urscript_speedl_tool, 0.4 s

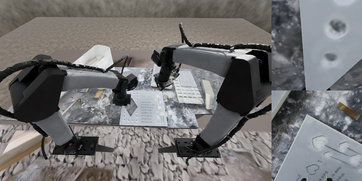R 153 461 339, 1 100 -2, 48 -2 -88, 23. L -81 540 257, -3 100 -2, 100 3 -1, 20. Camera 565, 0 82 57, 100 0 0

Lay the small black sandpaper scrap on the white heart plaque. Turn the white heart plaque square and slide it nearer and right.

speedl(in_tool([0.000, -0.001, 0.007, 0.02, 0.00, 0.01]), a=5) # right
rq_move(194) # right
speedl(in_tool([0.003, -0.002, 0.000, 0.00, 0.00, 0.00]), a=5) # left
rq_move(255) # left
